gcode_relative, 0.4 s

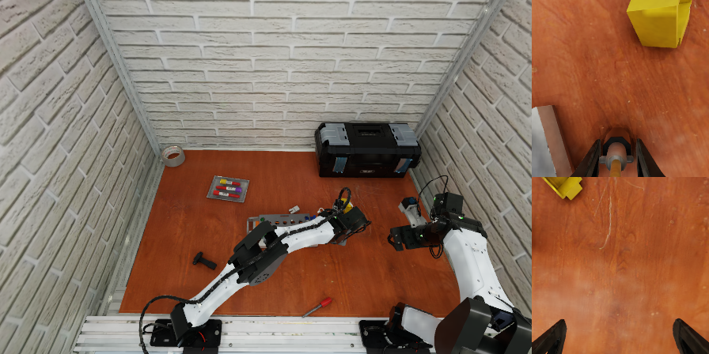R 247 -363 134, 36 6 -93, 16 -99 0, 92. L 322 -159 24, 47 -15 -87, -30 -95 0, 31. Camera -118 80 895, 62 0 -78, 0 -100 1

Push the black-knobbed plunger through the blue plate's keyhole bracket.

T1 G91 G1 X0.0 Y0.0 Z0.0 A0.0 B0.0 C0.0 S92.1
T2 G91 G1 X-0.2 Y0.2 Z-1.2 A0.1 B0.2 C0.2 S27.9
